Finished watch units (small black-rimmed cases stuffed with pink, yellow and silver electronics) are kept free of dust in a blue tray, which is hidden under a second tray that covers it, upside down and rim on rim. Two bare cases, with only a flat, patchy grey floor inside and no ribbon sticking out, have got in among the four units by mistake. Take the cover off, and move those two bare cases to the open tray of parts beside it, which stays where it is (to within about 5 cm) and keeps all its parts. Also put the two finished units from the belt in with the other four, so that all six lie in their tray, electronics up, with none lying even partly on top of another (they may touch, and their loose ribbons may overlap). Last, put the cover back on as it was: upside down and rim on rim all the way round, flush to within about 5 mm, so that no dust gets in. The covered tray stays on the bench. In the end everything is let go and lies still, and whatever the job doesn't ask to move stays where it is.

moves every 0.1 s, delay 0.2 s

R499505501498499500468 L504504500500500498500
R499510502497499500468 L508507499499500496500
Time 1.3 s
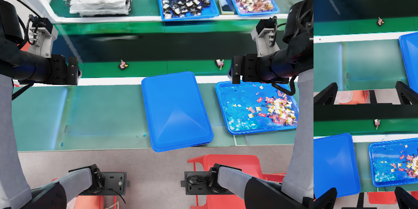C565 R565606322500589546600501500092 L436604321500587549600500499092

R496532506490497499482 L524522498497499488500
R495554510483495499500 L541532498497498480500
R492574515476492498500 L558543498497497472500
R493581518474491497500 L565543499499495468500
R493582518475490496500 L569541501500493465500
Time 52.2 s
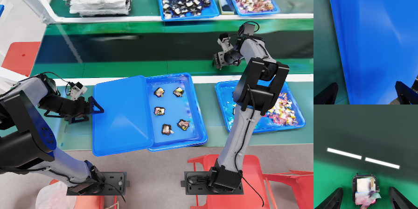C565 R582680390490591539597501524073 L439668315557582507581443513091

R500509500498502500462
R500509500498501500480
R500509500498501500481
R500509500498501500481
R500509499
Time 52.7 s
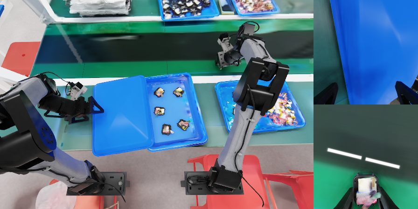C565 R582680390490591539597501524037 L439668315557582507581443513091

R500492499502501499490
R499475498505500498490
R499453498510500497490
R499432499515500496490
R500433502514500496490
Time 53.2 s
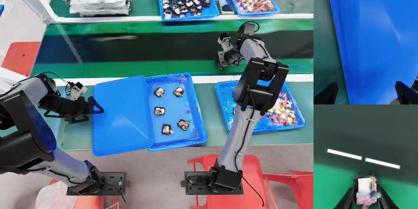C565 R582680390490591540597501523037 L439668315557582507581443513091

R503439509515500496490
R503455509512500496490
R502468506509500497490
R501471504508500498490
R501471504508500498490
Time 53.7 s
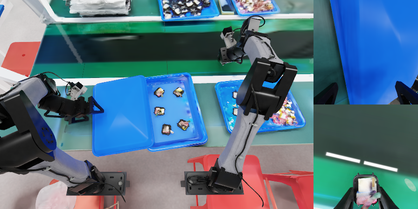C565 R582670389491589545597498523037 L439668315557582507581443513091

R502472504507500498490
R502475505507500498490
R501483504505500499490
R501494502
R500503499
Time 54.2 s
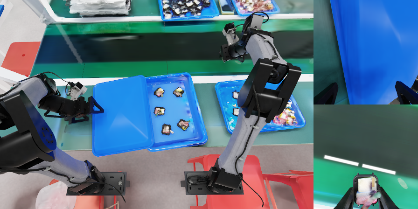C565 R582663390493586551597495523037 L439668315557582507581443513091

R500506498
R500506498
R500505499
R500504499
R500504499
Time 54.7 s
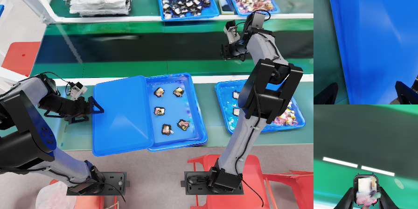C565 R582662391493585552597494523037 L439668315557582507581443513091

R500504499
R500504499
R500504499
R500504499
R496504495
R493504492
R479503475498498500490
R466493463500497500490
R452481453502495499490
R447471453505495498490
R448473452506496498490
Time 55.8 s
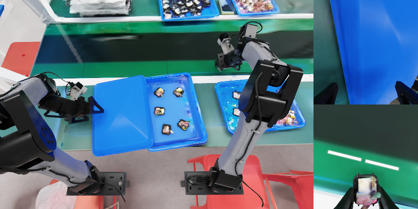C565 R575670378489590543597500525037 L439668315557582507581443513091

R450480449505497499490
R451486447503497499490
R451489447503498499490
R450489447502498499490
R451490446502499499490
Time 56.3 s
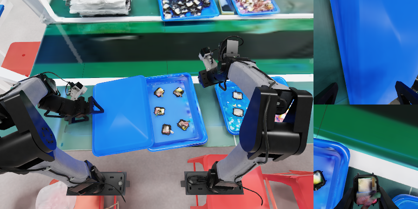C565 R551665353485590541594500534037 L439668315557582507581443513091

R454491447501499500490
R457494447500500500490
R470518460498502498490
R482541471495504497490
R496545486495505496490
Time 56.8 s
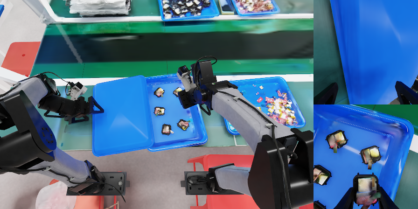C565 R528663330479589540590502543037 L439668315557582507581443513091

R501534500498505497490
R501514509503504498490
R500503511505503499490
R501501507504502499490
R501502504
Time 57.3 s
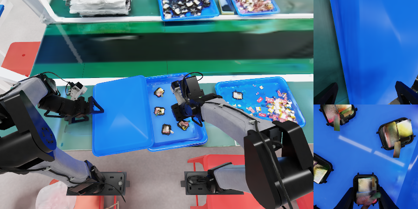C565 R525676323482593533591503541037 L439668315557582507581443513091

R502503502501501498524
R502502502501501498524
R502502501500500498519
R501503500
R501503499
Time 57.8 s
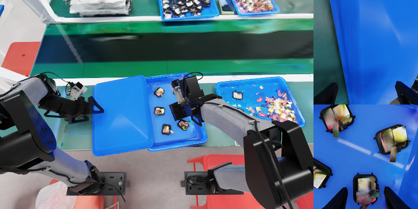C565 R525675324483592536592502540058 L439668315557582507581443513091

hold
R499475499501501500500
R499450498503503501500
R495424491499511501500
R492405486496519500500
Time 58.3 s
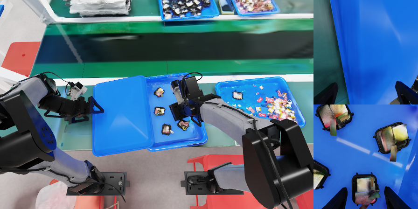C565 R526676324484592536592500540059 L439668315557582507581443513091

R492409473488527498508
R499423459480533495508
R509449456478531494505
R515470460478527492500
R521491466482519492500
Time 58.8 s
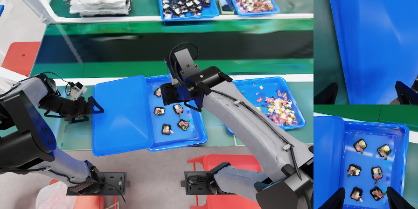C565 R516639324487591540598505520066 L439668315557582507581443513091

R519497474487512493500
R515497481492507495500
R511495487495504496500
R508494491496502497500
R507494492497501497500
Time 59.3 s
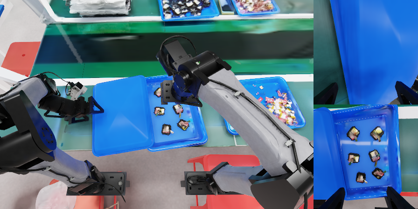C565 R518636317497596528600502501067 L439668315557582507581443513091

R506495494498501498500
R505498494
R504499496
R502498498
hold
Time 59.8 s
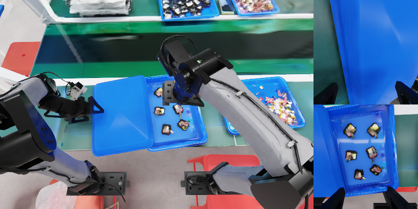C565 R520634315500597525600500499067 L439668315557582507581443513091

hold
hold
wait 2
R501501503500499503525 L502499500
R503502506500498506525 L504499500
R508509515499495518514 L514499502
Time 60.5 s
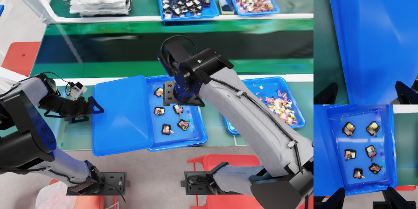C565 R520634315500597525600500499072 L439668315557582507581443513091

R513516523498492529500 L524498503
R514523531498488541500 L540497507
R507524537500483549500 L548495511
R499522539503479552500 L552494516501497499500
R495523540504478552500 L553494519501496497500
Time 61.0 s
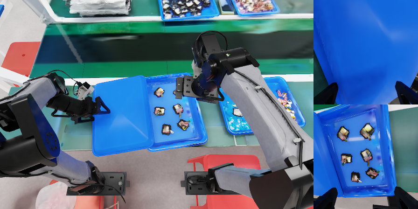C565 R532639321480596519597521494090 L447668314556583504582444511091

R488516529506480543500 L552494520501494497500
R486504521508484534500 L553494520501494496500
R484490515511489524500 L554492518502494496500
R486485512511492517500 L554492518502494496500
R489490507508495512500 L548492516502494496500
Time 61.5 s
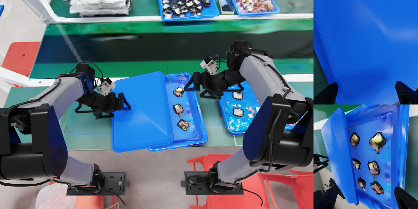C565 R536650332438578509578562503090 L468667318554584502584446510091

R492494506505497510500 L542493515502494497500
R492503505504499509500 L526494514503494497500
R491511504503499508500 L514495515505494496500
R490522503502499507500 L496496515514486492500
R488531500501499506500 L484497512523480487500
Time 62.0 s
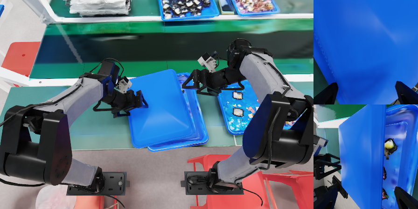C565 R534648333432573510574567511090 L483666319555583502583445513091

R488528499500499506500 L483495512524480486500
R489520501501500506500 L485495516521482488500
R490510502501500506500 L496492522516490491500
R490507500501500506500 L502487523514495493500
R490506498499500506500 L504485521512498495500
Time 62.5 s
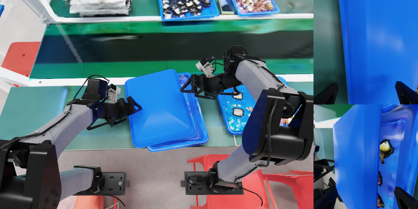C565 R533655334432572511573567512090 L477669317559576526574436521091

R490506496499500506500 L504487516509499496500
R490505496498499506500 L503489512507500496500
R490505496498499506500 L503490510506500496500
R491503497498499505500 L502492509506500497500
R494502498499500504500 L501494507505500498500
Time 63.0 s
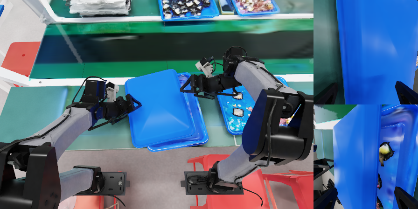C565 R533656334431571512573568512090 L477667320561572533571432518091

R497501499 L501497504
L500499502
hold
hold
hold
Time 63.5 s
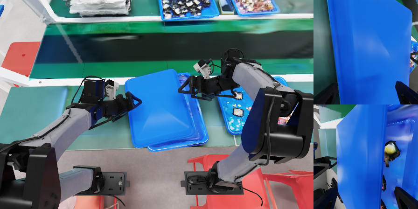C565 R531657333428569511570571512090 L478665323562569537569429515091

hold
R497502500 L498501499
R492504500 L497501499
R488505499 L497502499
R485505500 L498503499
R488505501 L501506501
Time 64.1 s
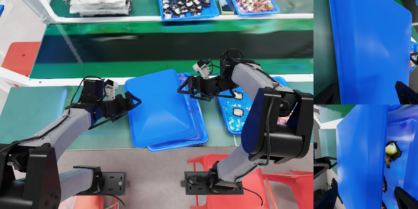C565 R529657333428568511569571511090 L477665323562569538569429515091

R491504502 L503509503
R494503502 L504510503
R495501503 L504511502
R498499503 L505512501
R499498503 L507512501
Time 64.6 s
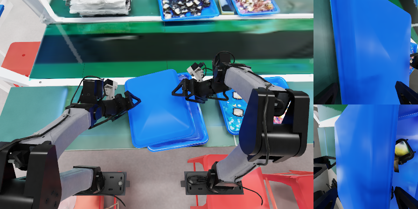C565 R525661332427568510569572510090 L477666324562568539569429515091

R501497502 L508512501
R501497502 L507511500497500501500
R501497501 L504510501498499502500
R501497501 L503510500498499502500
R501497501 L502510500498500502500
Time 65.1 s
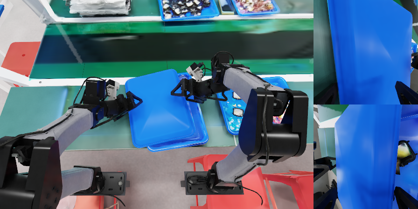C565 R524661333427568510569572510090 L479667324563567538568428514091

R501497501 L501509500498500502500
R501497501 L500509500497500503500
R501497501 L501509500497500503500
R501498501 L500507501498499502500
L499504502
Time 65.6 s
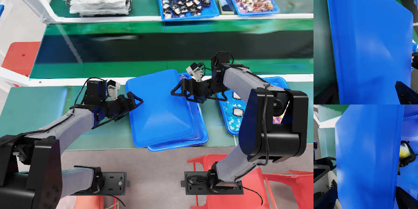C565 R524661333427568511569572511090 L479668324563568538568428515091

L498501503
L498500502
hold
hold
hold
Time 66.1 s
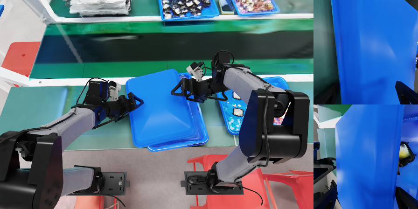C565 R524660333428569511570571511090 L479669324562569537569430516091

R500500500500499500475 L500499501500500500474
R500500499500499500475 L500499501500500500474
R499499499500499500485 L500499501500500500486
R497498499 L503497500
R497498499 L503497500
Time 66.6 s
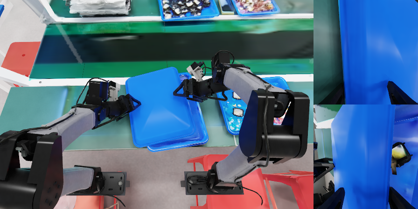C565 R525661333430570512571569512067 L478670324560571538570431517066

R497497499 L503497500
R498496499 L504491500
R498494500 L504486499
R499489499 L506469499
R501484499 L507452498
R505483497 L512450498502502498500
R510483495499501502500 L516457496502503498500
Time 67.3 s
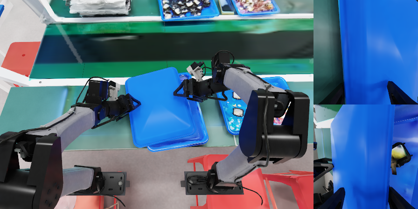C565 R525661333430570512571569512067 L478668324560571537570431519066

R519487488498502503500 L526476490500504499500
R527490482497502503500 L533487487498504499500
R529494480497502503500 L534492488500504499500
R526498478497501503500 L531493493502503498500
R516506480496500504500 L518500500504500499500
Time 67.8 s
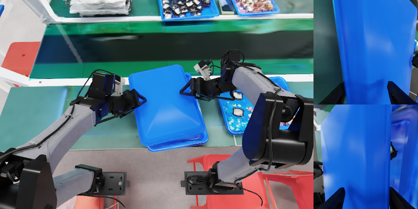C565 R533657333431571516572568512067 L486659322562571533571431516066

R508512482496499504500 L507508505505498499500
R501511486496499504500 L501511506505497500500
R499509489496499504500 L499512505504497501500
R499506492496500504500 L499506506504498501500
R499505494496500504500 L500502506504499500500
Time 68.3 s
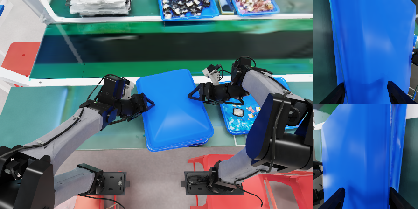C565 R539660330431571517573568512067 L493661319564571531570430515066

R498505494495500504500 L500501505504499500500
R498505494495501504500 L500501504504499500500
R498505494495501504500 L500500504504499500500
R499505494495501504500 L500500504504499501500
R498505494495501504500 L500500504503499501500
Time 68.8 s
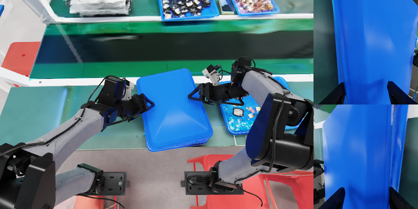C565 R539660329431571517573567513066 L492662320563570532570430515066

R498505494495501503500 L500499503
R498503494496500502500
R498500495498500502500
R499499496
R498499497
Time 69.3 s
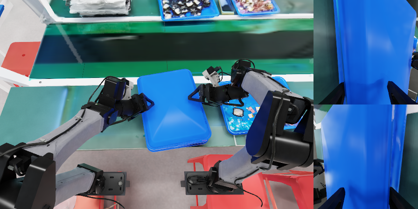C565 R539661329430569516571569511066 L492662321562570535571431514066

R498499498
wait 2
R499500497
R500500496
R500499495
R500498495
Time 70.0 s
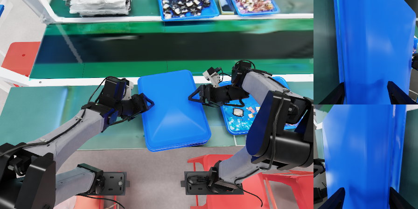C565 R539661328429569515570570509066 L492662321562570535571431514066

R499497496
R499497497
R499496498
R499495499
R499495499
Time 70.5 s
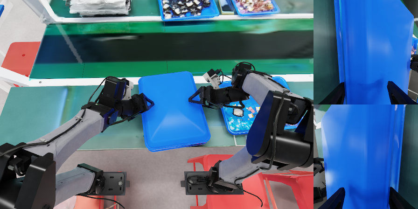C565 R540662327429569515570571508066 L492662321562570535571431514066

R499495499
R499495499
R499495499
R499496499
R499498499
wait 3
R499500502
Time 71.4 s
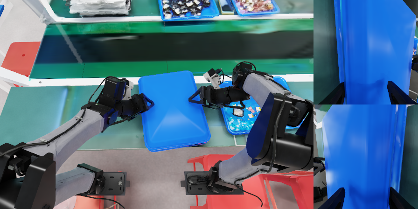C565 R540661326429569515570570510066 L492662321562570535571431514066

R499500504
R499500504
R499500504
R499500504
R499500504
R499500504500500500525
R499500504500500500525
R501501505500500499515
R504501506 L498500501
R504501506 L498500501
R504502505 L498501501
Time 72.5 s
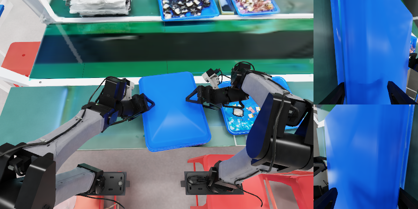C565 R538660326428568514569571510090 L493662320563570534570430513066

R504503503 L498501502501499501526
R503502502 L497501502501499501526
R503502502 L497501501500499501514
R503501502 L497502500
R503501502 L497504499
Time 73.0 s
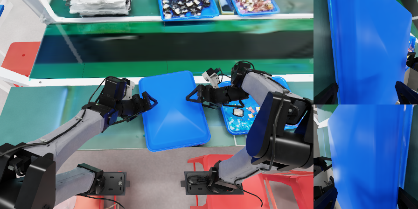C565 R538660327428568514569572509091 L493661321564569534570429512091

R503501502 L497504499
R506501503 L493503498
R510501503 L490503496
R516500503 L485502493
R521500502 L479502490
R518498499500500496500 L482504487497502505500
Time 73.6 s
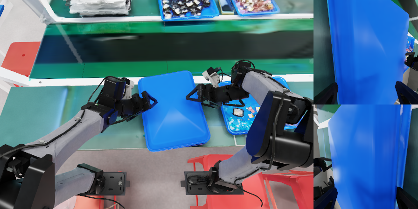C565 R539660328428568515569571510091 L493660321564568536569429512091

R512497495499499494500 L487507484495504508500
R509491489498501482500 L490501481492507519500
R511482487499502471500 L488491482491508529500
R515470487500505459500 L485478483492510541500
R518464487500507452500 L478479478490510549500
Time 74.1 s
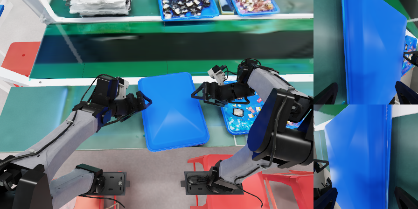C565 R544659329433573516574566508091 L488657320560572535574434512091

R524469487499510450500 L469490473487508554500
R529475485497513451500 L461499470484506557500
R530484485497513460500 L459508472485503548500
R529488488498512470500 L460509476487502539500
R526492491500509480500 L464510481490500528500
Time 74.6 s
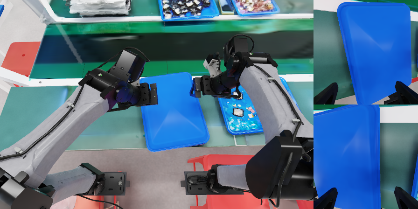C565 R544646327476595520597522509091 L490641318527592528596472501091

R521493495501507486500 L472510486492501520500
R515493497502504490500 L479509489494501515500
R512492498503503492500 L483508492495501512500
R510492499503502493500 L485507493495502511500
R509492499503502494500 L487507493495502511500
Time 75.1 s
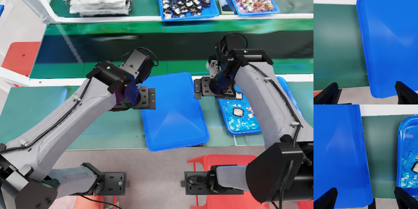C565 R549646324494598517600506501091 L485642315509597523600490502091

R507493499503501495500 L489506494495502509500
R505494500503501497500 L492504495497501506500
R503497500 L495502497498500504500
L497500498
hold
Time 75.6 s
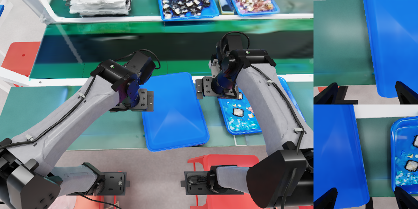C565 R551643324499598520600501500091 L482643313501598519600499501091

hold
hold
hold
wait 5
L503501498500503499460
L504501495499505499460
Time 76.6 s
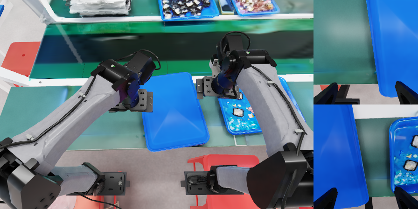C565 R551643324500598520600500499091 L481643313499598518600501501091

L511502483497517500460
L517504472496528501460
L522505459493539501460
L522507450491545502477
L520507445489548502495
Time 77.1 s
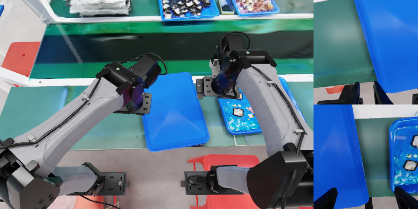C565 R551643324500598520600500499091 L485644310500598518599503484014

L520507443489550502500
L519507442488550502500
L518508442488550502500
L517508442487550503500
L517509443487549504500
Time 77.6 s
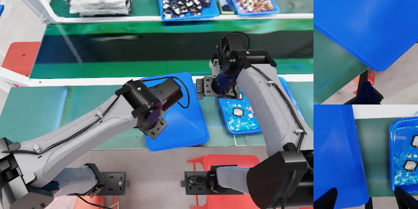C565 R551643324500598520600500499091 L497645293503600509571504430000

L513516451488542504500
L510521461489534503500
L504535475491521502500
L500550483493513501500
L500561490494506500500
